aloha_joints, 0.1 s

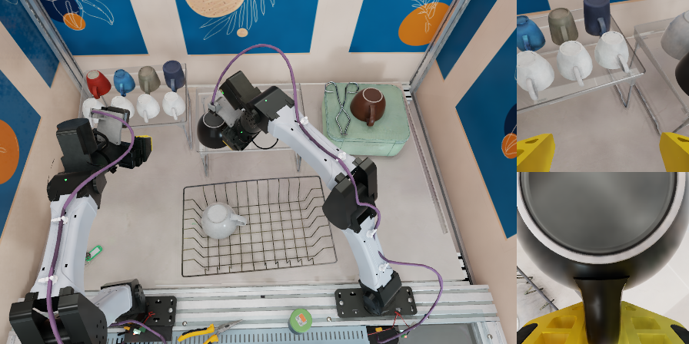R joints 40 126 131 -68 -4 -8, 395 44 194, 30 34 -89, 76 -65 0, 15. L joints 8 65 57 -24 20 11, 362 291 261, 83 -23 -51, -27 -96 1, 70. Camera -144 2 964, 49 -2 -87, -4 -100 0
[0.138, 1.141, 1.000, -0.416, 0.348, 0.192, 0.75, 0.705, 2.206, 2.293, -1.180, -0.064, -0.144, 0.16]

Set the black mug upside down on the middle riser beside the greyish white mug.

[0.138, 1.141, 1.000, -0.416, 0.348, 0.192, 0.75, 0.700, 2.220, 2.275, -1.173, -0.065, -0.150, 0.00]
